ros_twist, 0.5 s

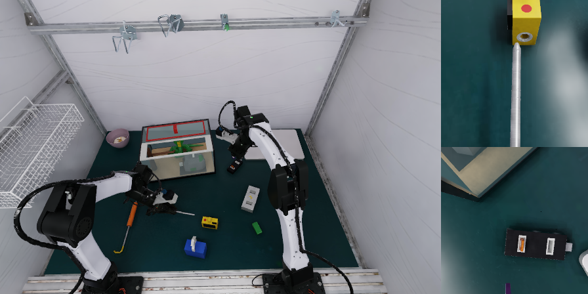R 463 -129 152, 22 29 -93, 83 -55 2, 2. L 255 126 55, -16 -75 -64, -98 21 0, 16. Camera -129 -75 856, 67 0 -74, -2 -100 -2

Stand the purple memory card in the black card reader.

right_twist: {linear: {x: 0.075, y: -0.026, z: -0.062}, angular: {x: 0.00, y: 0.00, z: -0.11}}
right_gripper: {position: 0.000}
left_twist: {linear: {x: 0.000, y: 0.000, z: 0.000}, angular: {x: 0.00, y: 0.00, z: 0.00}}
left_gripper: {position: 0.000}
